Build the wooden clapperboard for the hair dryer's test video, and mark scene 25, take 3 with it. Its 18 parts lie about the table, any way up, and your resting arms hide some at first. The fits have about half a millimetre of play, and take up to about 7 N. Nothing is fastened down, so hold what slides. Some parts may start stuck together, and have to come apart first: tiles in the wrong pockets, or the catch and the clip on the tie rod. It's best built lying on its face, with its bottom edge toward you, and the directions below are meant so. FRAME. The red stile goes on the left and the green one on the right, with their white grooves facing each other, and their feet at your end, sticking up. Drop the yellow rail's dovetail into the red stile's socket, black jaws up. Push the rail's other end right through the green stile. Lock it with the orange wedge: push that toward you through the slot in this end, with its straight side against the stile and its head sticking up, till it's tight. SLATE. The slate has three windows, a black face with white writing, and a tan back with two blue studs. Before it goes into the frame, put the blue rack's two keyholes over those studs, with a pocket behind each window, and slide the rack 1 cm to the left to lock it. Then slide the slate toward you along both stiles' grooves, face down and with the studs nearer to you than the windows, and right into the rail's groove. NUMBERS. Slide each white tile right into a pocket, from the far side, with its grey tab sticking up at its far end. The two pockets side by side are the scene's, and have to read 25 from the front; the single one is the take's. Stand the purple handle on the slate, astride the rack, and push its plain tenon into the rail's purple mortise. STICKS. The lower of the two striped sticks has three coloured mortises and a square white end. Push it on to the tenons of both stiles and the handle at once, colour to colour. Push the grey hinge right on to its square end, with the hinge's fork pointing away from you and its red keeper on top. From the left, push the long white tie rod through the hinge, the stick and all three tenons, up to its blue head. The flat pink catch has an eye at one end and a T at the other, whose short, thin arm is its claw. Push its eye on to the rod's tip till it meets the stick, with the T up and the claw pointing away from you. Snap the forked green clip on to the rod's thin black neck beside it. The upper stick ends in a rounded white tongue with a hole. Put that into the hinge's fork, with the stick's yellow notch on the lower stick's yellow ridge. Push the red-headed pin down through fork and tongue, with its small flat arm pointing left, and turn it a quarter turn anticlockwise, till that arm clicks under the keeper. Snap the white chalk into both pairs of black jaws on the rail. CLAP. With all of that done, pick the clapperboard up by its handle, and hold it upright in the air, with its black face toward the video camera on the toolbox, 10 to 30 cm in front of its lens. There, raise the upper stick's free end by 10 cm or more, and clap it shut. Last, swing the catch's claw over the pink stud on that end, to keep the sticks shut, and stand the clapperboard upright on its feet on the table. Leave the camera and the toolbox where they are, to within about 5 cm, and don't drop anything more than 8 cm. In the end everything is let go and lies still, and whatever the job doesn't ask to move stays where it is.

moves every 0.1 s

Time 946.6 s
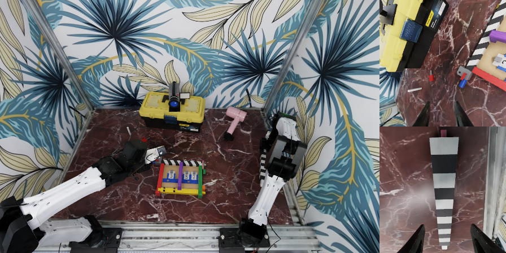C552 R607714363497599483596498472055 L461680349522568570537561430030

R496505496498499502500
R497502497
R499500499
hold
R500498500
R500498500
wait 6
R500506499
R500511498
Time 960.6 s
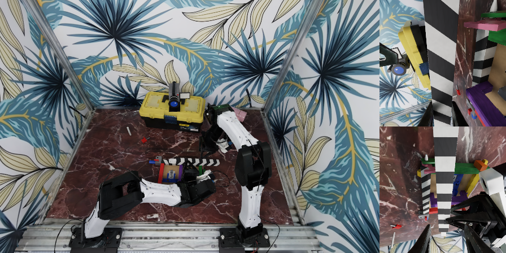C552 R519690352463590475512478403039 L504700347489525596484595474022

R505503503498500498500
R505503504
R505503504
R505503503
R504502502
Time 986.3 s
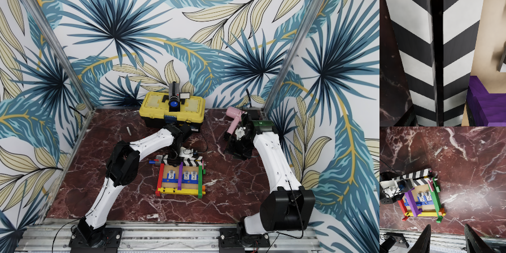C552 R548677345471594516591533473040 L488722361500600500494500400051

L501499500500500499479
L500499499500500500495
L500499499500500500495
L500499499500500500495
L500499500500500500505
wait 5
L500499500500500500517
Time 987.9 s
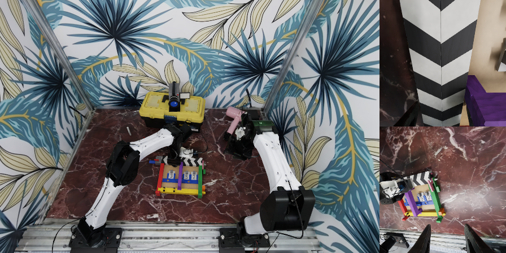C552 R548677345471594516591533473040 L488722360500600499494499400060

L500478501
L500472501
L500467500
L499465499
L498473498
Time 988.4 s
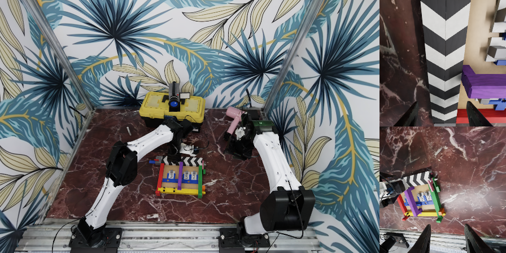C552 R548677345471594516591533473040 L489714361500600500494500400060

L497482497
L497489496
L499490498
L500490500
L500490501
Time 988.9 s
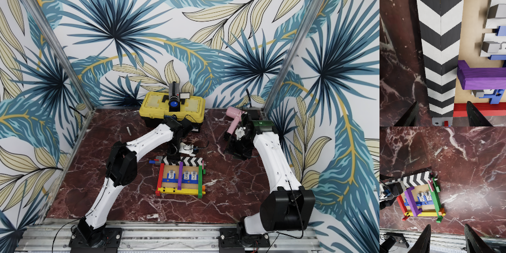C552 R548677345471594516591533473040 L488712360499600498494498400060

L501490501
L502491501
L501492501
L501493501
L501494501
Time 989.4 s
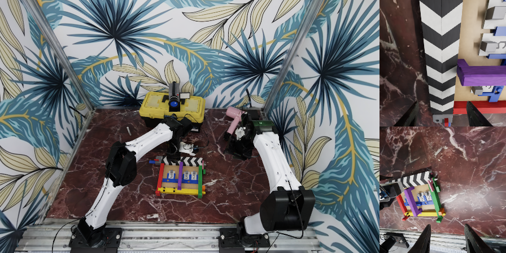C552 R548677345471594516591533473040 L488711361499600499494499400060

L501497501
hold
hold
hold
L489499504501494494478
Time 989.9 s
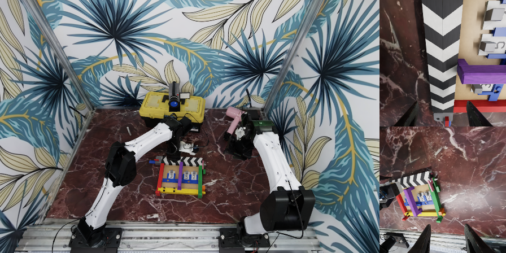C552 R548677345471594516591533473040 L488710361500600500494500400055

L478497509501489489478
L468495514502484484487
L467493524504481481500
L472497525505480479500
L476502522505482479500
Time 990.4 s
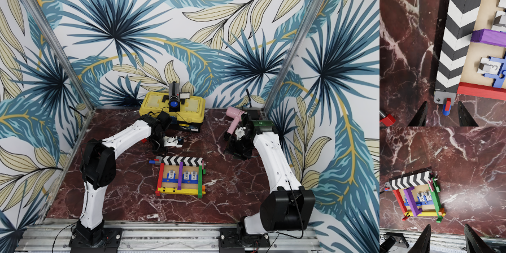C552 R548677345471594516591533473040 L473707364517599503514500401037

L478505520505483478500
L477504522506483478500
L476503524508483478500
L476502525509483477500
L475503525510484477500
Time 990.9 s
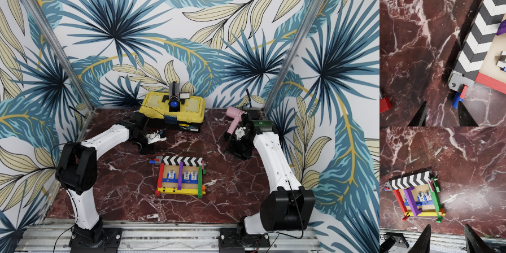C552 R548677345471594516591533473040 L459708369538592514537499407037

L474503526511485477500
L472503527512485477500
L471503527514486478500
L470503527515487478500
L470504527516488479500
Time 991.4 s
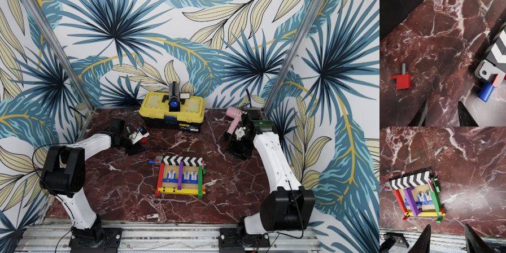C552 R548677345471594516591533473040 L443712376553578533555497417037

L480501523514492483500
L480502523515494484500
L480505522515495485500
L478511518513495486500
L486519517508495489500
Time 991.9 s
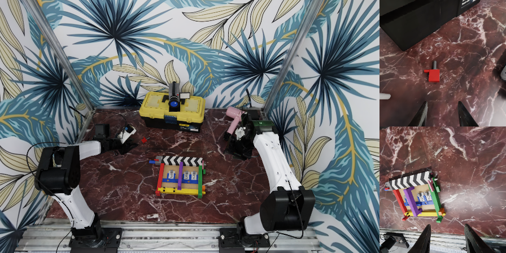C552 R548677345471594516591533473040 L432712383560562550564500423037

L500521516506497492500
L508520516504499493500
L508518511503499495500
L509517508501500496500
L509514507501500497500
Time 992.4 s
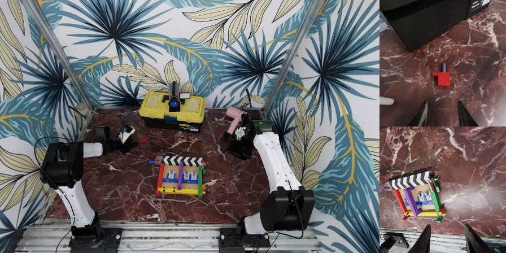C552 R548677345471594516591533473040 L432716388562557554566500425037

L509514507
L509515507
L508514509
L508514510
L505513508
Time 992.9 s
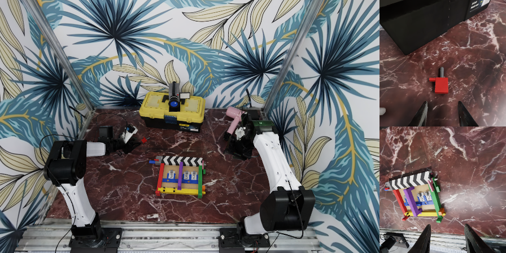C552 R548677345471594516591533473040 L435718389563556554565499424037

L503512506
L501511505
L501511504
L501511504
L501511504
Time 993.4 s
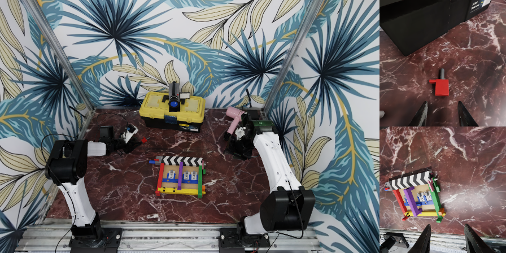C552 R548677345471594516591533473040 L436719390563556554565499424037

L501510503
L500505503
L499501503
L499499502
hold
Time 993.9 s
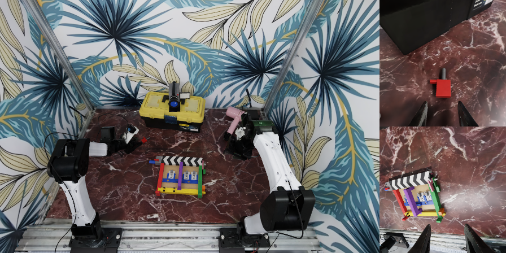C552 R548677345471594516591533473040 L436720391563555555566499425037

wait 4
L503504502
L506506504
L508508505500501500500
L506505504
L505503504
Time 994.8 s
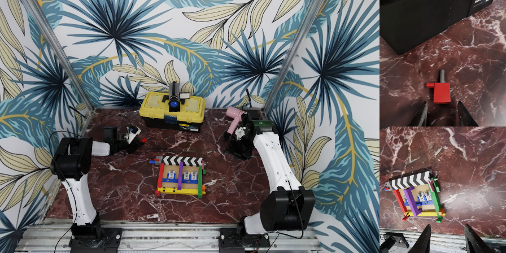C552 R548677345471594516591533473040 L438723392563556554565499424037

L504502505
L506503506501501500500
L506504506
L505503504
L503501502
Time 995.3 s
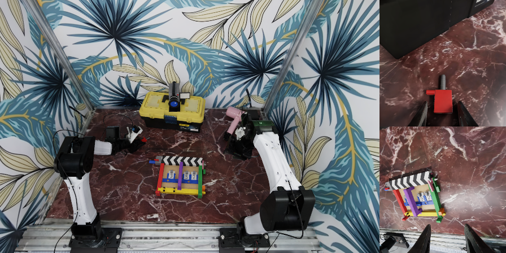C552 R548677345471594516591533473040 L440724394564556553565499424037

hold
hold
hold
hold
hold
L500500500500500500473
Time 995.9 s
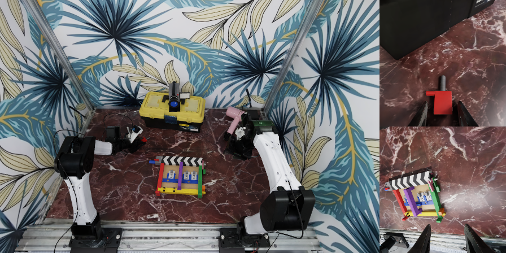C552 R548677345471594516591533473040 L440724394564555554565500424031

L500500500500500500473
L500500500500500500485
L500500500499500500489
L500500499499500500490
L500500499499500500490
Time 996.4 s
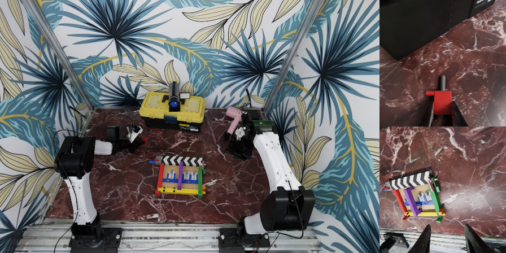C552 R548677345471594516591533473040 L440724394564555554565500424021

hold
hold
hold
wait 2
L500486498
L501472497499499500490
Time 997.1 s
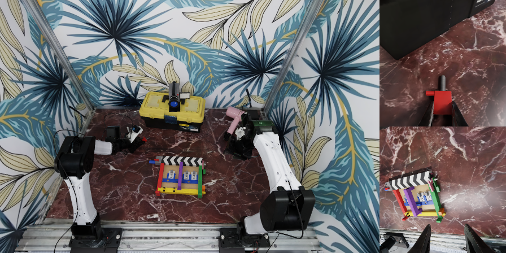C552 R548677345471594516591533473040 L440724394564556553565498424021

L507464486493494501490
L512457478490490502490
L517460469487486503490
L516473461483483504490
L506491469484485503490
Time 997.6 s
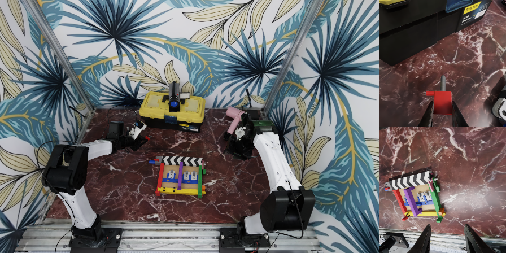C552 R548677345471594516591533473040 L448709385557564552572492431021

L502497467483483504490
L502498464483481505490
L500496470487484505490
L504491468490483505490
L503492465490481507490
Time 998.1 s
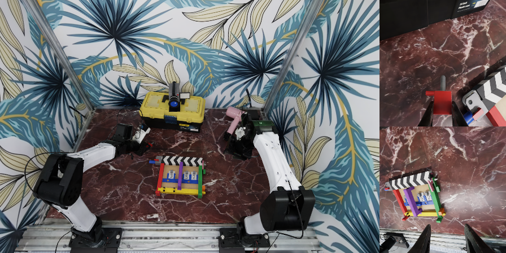C552 R548677345471594516591533473040 L453707374545575548583486446021

L499496468491482506490
L500494466492481507490
L497496463493479508490
L495498465493481508490
L495498462496480508490
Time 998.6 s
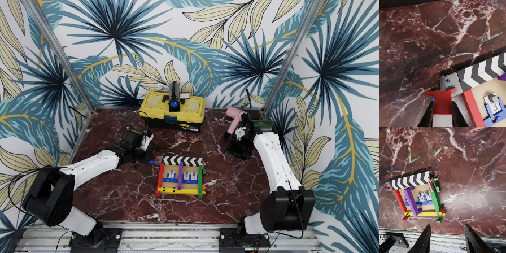C552 R548677345471594516591533473040 L458705360530583547592488462021

L493499462498479509490
L491501462499479510490
L491500461503479509490
L488501461507478509490
L486502461509479509490
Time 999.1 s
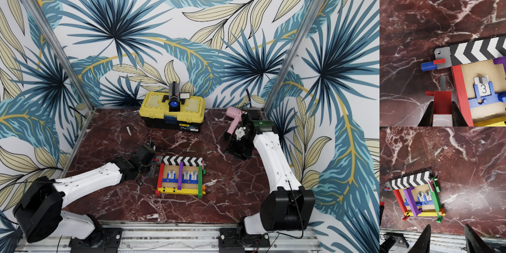C552 R548677345471594516591533473040 L461706343514585550598497478021

L485502463514480507490
L482503465518480505490
L481503472518482504490
L482504475522484500490
L483506478525486497490
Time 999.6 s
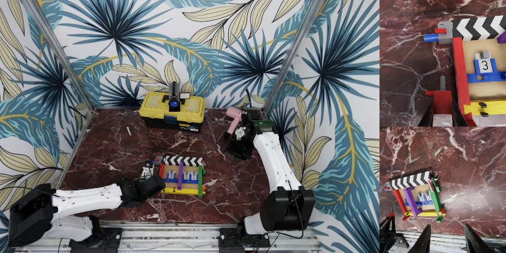C552 R548677345471594516591533473040 L460710326502577564599506490021

L483504485522488497490
L489503492521490494490
L492502498520491492490
L491508496519493494490
L491508495516494495490
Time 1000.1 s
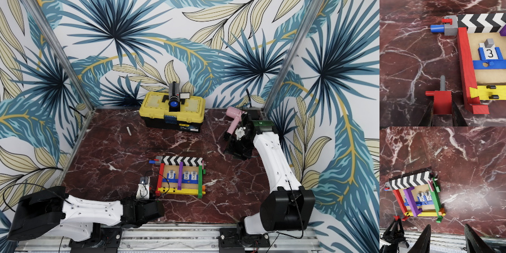C552 R548677345471594516591533473040 L458716318502564577600503495021

L493501500514494495490
L493500504511495496490
L492501505509496498490
L491504505507497500490
L492505504506497500490
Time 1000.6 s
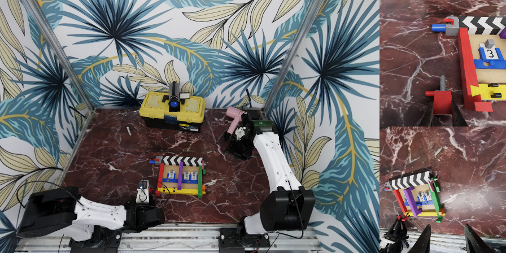C552 R548677345471594516591533473040 L458718318503559581600498498021

L492505504506498501490
L492506504505498501490
L491503503505498501490
L491500503505498501490
L491498503505498502490
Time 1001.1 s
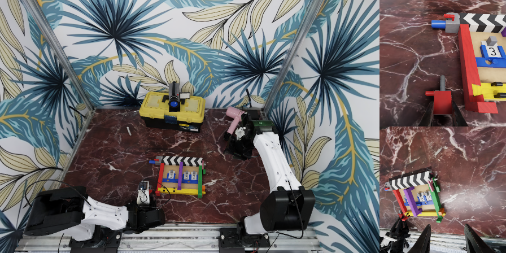C552 R548677345471594516591533473040 L459721318503559581600497499021

L490498503505499503490
L490498503505499503490
L490497504505499503490
L492497503504499503490
L495497502503499502490
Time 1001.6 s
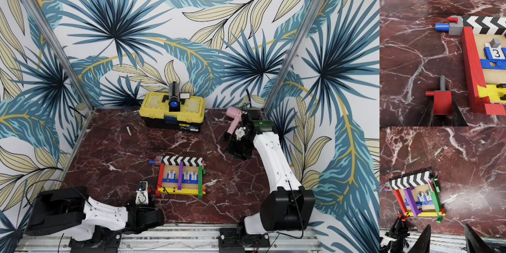C552 R548677345471594516591533473040 L457721319501556583600498500021

L497498502
L498499501
hold
hold
hold
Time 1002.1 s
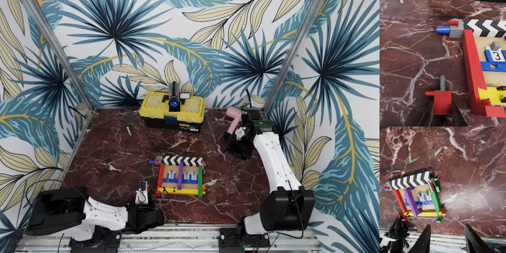C552 R548677345471594516591533473040 L457720319501555584600499500021

R487507498498498499483 L499504499
R473514497495496499483 L500508499500501500490
R463521495492495499490 L500511499
R473519498493497499500 L501508500
R475519500494498498500 L504504500
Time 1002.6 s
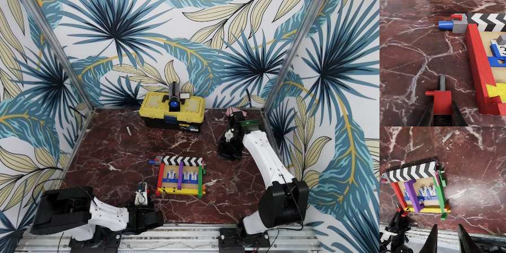C552 R539682343470595507592531476023 L455723319500555584600500500021

R472518500495498497500 L505503501501501497490
R462521499494496497500 L504504500
R473517500495498498500 L503504500
R474515502496499497500 L504501500
R471514503497499497500 L504500500
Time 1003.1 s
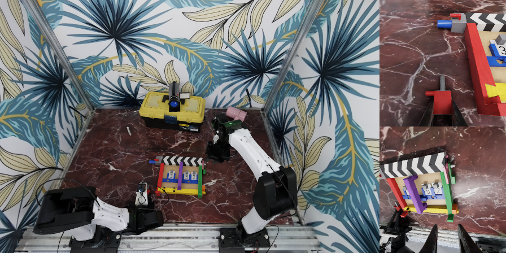C552 R527689343473596498594526479023 L456724319501554584600499500021

R461516502496497496500 L503500500
R470511504498498497500 L503500500
R471509505499499497500 L502501500
R469509504499499497500
R460512503498497496500
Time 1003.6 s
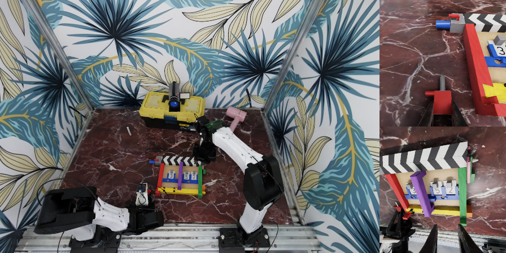C552 R514694342477597492596522483023 L456724319502554584600498499021

R470511502498498497500
R472511501498499496500 L500500499500500501517
R470510499499499496500 L499500499500500501517
R460512498499497495500 L499500499500500501513
R457515493497496494500 L499500499
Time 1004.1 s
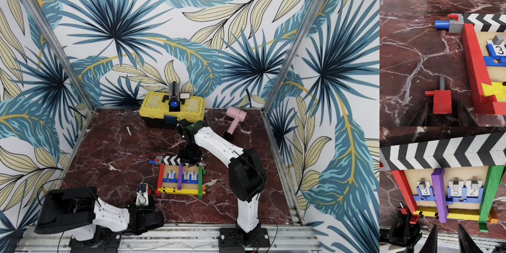C552 R499699342481597487598518487023 L457724319502554584600498499037

R459516493497497494500 L499499498
R462515492497498493500 L500498498
R463514489498499493500 L500496495
R463514487498498493500 L501494493
R464514485497498492500 L502492491
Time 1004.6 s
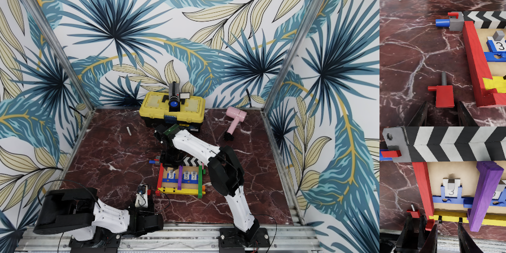C552 R481705339486598484599513492023 L456724317502554584600501497037

R464515484497498492500 L502488488500499497500
R466515483498499491500 L502485486500498496500
R468515480498499491500 L501484485500498497500
R470515480498499491500 L499488491500497498500
R475515481498499491500 L496492496500497499500
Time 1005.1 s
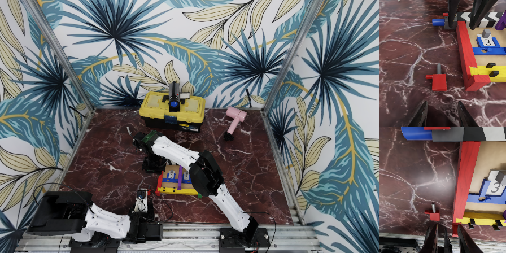C552 R463710334491598482600509496023 L457720311503554584600500496037

R482514483498499491500 L496494500500497498500
R489513485498499491500 L499494501501498498500
R493510487498499492500 L501494501501498497500
R500508490499500492500 L502495500500498497500
R504510491499500493500 L503495500
